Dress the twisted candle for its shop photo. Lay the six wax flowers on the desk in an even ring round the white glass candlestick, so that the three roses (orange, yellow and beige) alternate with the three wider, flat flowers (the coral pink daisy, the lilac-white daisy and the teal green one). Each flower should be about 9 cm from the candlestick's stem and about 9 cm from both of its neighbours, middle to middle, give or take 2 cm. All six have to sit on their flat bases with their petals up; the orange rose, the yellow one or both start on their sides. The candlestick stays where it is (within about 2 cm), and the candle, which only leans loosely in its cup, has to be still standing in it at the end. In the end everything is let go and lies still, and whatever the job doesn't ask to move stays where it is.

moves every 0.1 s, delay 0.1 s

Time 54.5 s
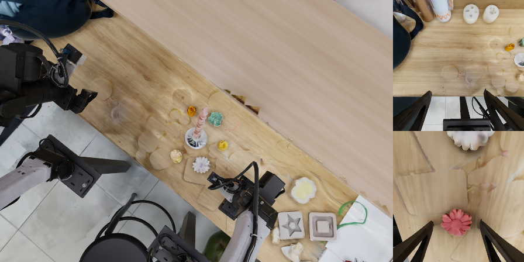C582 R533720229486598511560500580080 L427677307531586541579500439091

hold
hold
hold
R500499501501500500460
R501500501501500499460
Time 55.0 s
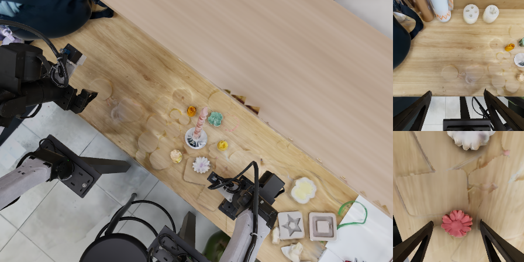C582 R533721229486598511561500579070 L427677307531586541579500439091

R500500501500500500460
R500500500500500500460
R500500500500500500460
R500500500500500500460
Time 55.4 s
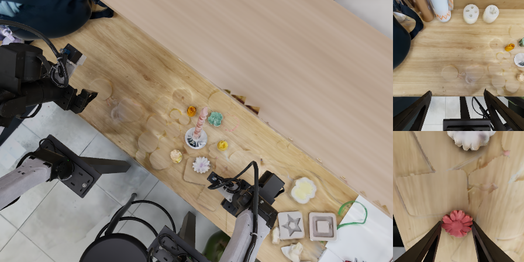C582 R533721229486598511561500580051 L427677307531586541579500439091

R503490503502500499506
R505479506503500497500
R494469508505504499500
R483460511507507500500
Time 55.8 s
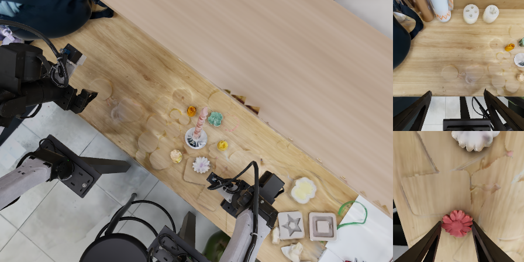C582 R532720228484598509561502579051 L427677307531586541579500439091

R460462514507511502500
R443468517506514504500
R431479520504513504500
R427488518500513504500
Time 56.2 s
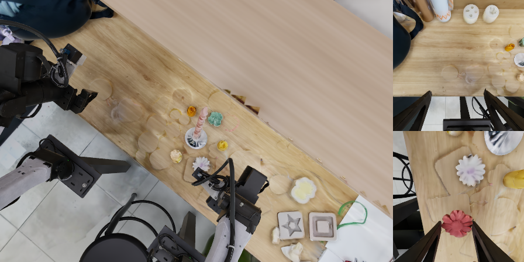C582 R518709233485598515564498577051 L427677307531586541579500439091

R430493524498510502500
R436494531498507499500
R445494543498503496500
R451494556499499494500
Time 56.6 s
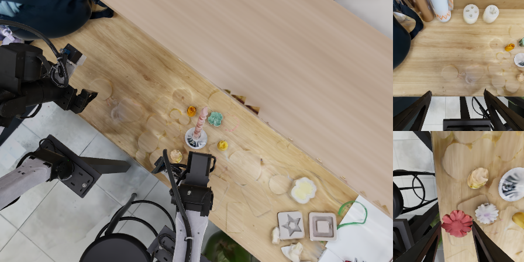C582 R493708240483598510563502578051 L427677307531586541579500439091

R462495566501494493500
R469497570502489494500
R487501569503486496500
R498505567503483498500
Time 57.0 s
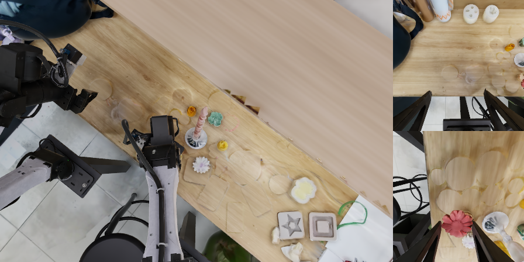C582 R479709261487599507555501583051 L427677307531586541579500439091

R509510553503483500500
R515514543503485502500
R514518524501489503500
R508520513501492503500
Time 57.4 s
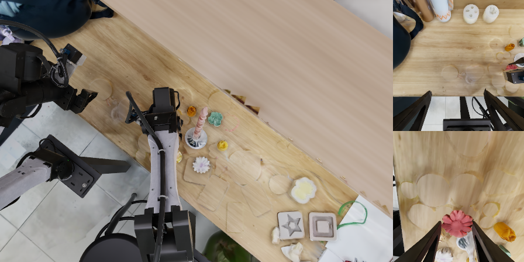C582 R480714277487599505543501590051 L427677307531586541579500439091

R502517509502494503500
R500513510504496502500
R502510504502498502500
R503508499
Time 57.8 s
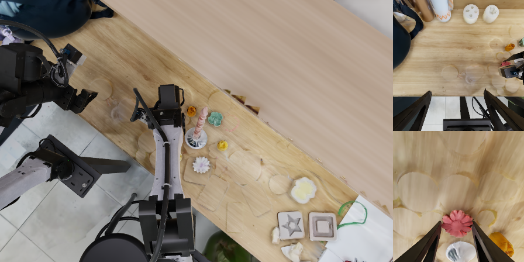C582 R481719281485599508539498592051 L427677307531586541579500439091

R503506497
R503505498
R503505498
R503505498
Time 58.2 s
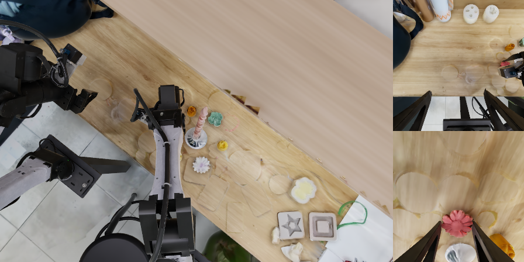C582 R481719281485598508538498592051 L427677307531586541579500439091

R503504498
R501503499
hold
hold
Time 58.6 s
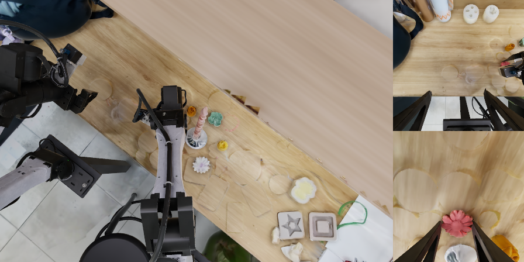C582 R481720280484598507538499592051 L427677307531586541579500439091

hold
hold
R500500500500500500523
R500500500500500500523
R500499501500500500513
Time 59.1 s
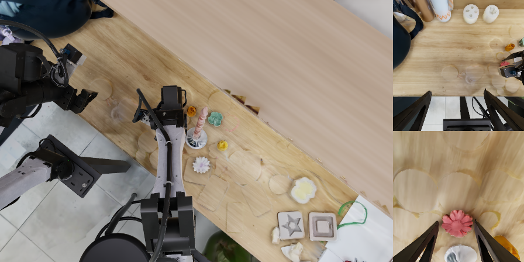C582 R481721280483598507538500593067 L427677307531586541579500439091

R500498501
R502488503501500500500
R504478505502500500500
R500457506504501497500
R496437509508501495500
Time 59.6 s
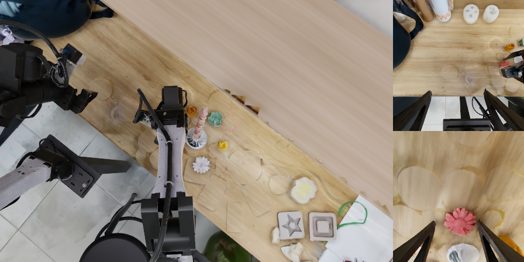C582 R482720278484599504538503593073 L427677307531586541579500439091

R493430493506506490500
R491427476504511486500
R503433458502523487500
R519443448501534489500
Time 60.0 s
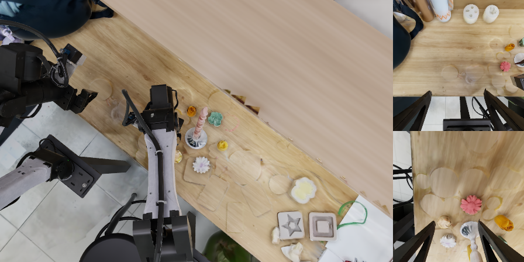C582 R479705271492600499542504591073 L427677307531586541579500439091

R538455442502544494500
R549465444504548498500
R555470451508550502506
R554473456511549504506
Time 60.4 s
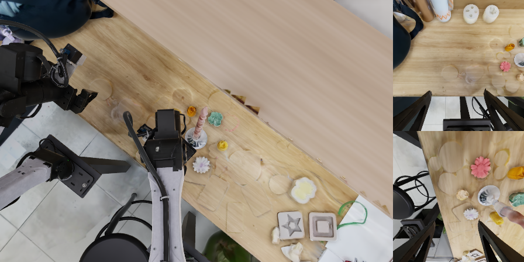C582 R490693252496600500574503567074 L427677307531586541579500439091

R552476460514547504506
R549477465517545504500
R549479466518544503505
R549480467518543502500
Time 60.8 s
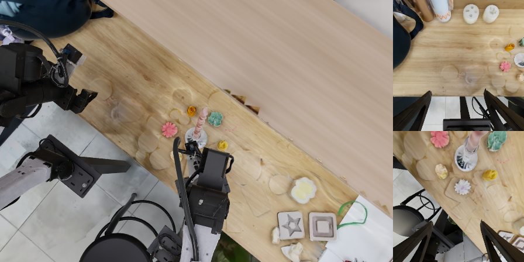C582 R509687239497599516598500521082 L427677307531586541579500439091

R550480467518543500505
R550480467518542499500
R548480468517540497505
R545479469515537495500
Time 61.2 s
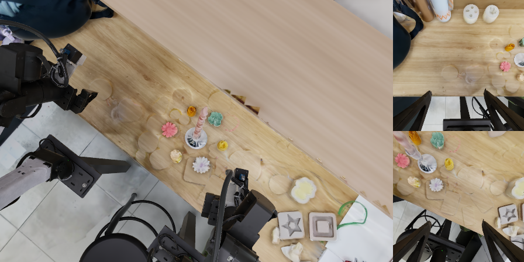C582 R528683228510594533596499473088 L427677307531586541579500439091

R535480476512530495500
R528482482510524495500
R515487490507515496500
R506491494505508498500
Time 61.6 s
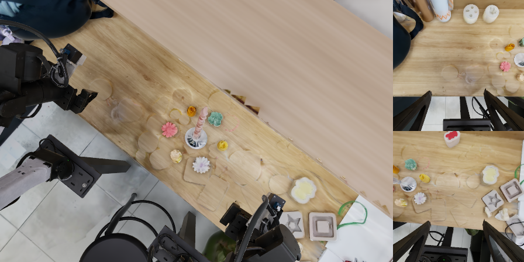C582 R541678221526589538583500444090 L427677307531586541579500439091

R500493497503504498500
R500493498502503498500
R499493498502502498500
R499493499502502498500
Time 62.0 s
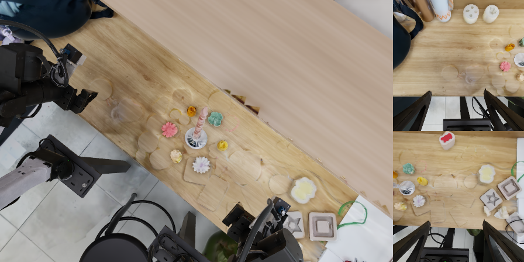C582 R542678220527589538581501441090 L427677307531586541579500439091

R500493499502501498500
R500496499
R500498499
hold
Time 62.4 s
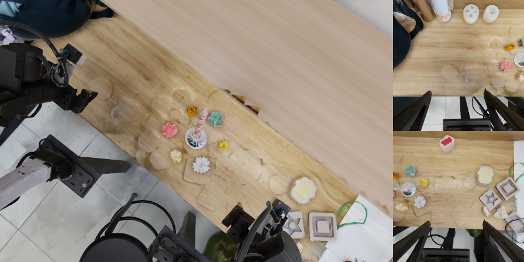C582 R541676220529588539580500440090 L427677307531586541579500439091

hold
hold
hold
hold
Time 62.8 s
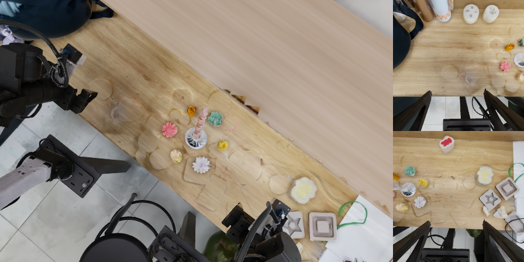C582 R541676220529587539580500440090 L427677307531586541579500439091

hold
hold
hold
hold
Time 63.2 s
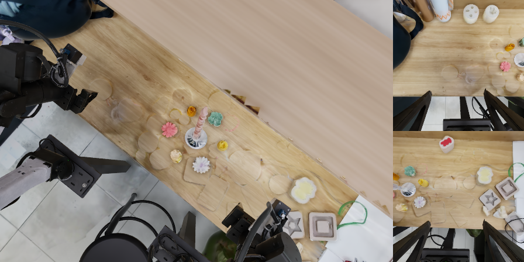C582 R542676220529587539580500440090 L427677307531586541579500439091

hold
hold
hold
hold
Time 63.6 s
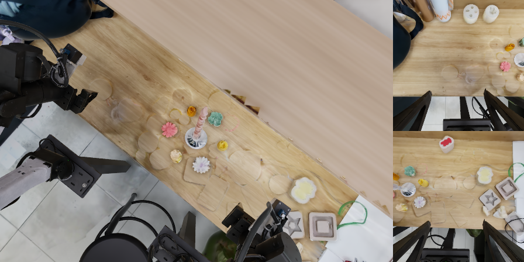C582 R542676220529587539580500440090 L427677307531586541579500439091

done
